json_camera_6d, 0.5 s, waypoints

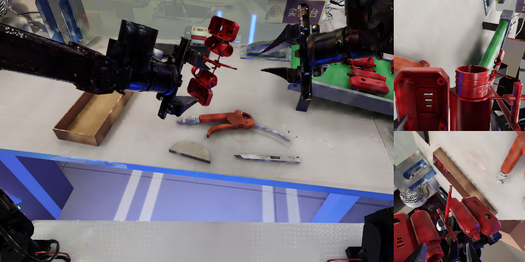R 139 -142 526, -74 1 67, 7 99 7, 34. L 7 -104 584, 71 -2 70, 35 -86 -38, 69. Camera 491, -2 -69 -73
{"right": {"position": [0.139, -0.142, 0.526], "rotation": [0.666, -0.100, 0.739, 0.072, 0.995, 0.070], "gripper": 0.034}, "left": {"position": [0.007, -0.104, 0.584], "rotation": [-0.613, -0.512, 0.602, 0.346, -0.859, -0.378], "gripper": 0.069}}

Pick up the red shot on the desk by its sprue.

{"right": {"position": [0.097, -0.143, 0.547], "rotation": [0.603, 0.067, 0.795, 0.009, 0.996, -0.091], "gripper": 0.031}, "left": {"position": [-0.001, -0.098, 0.576], "rotation": [-0.651, -0.423, 0.630, 0.274, -0.905, -0.325], "gripper": 0.029}}
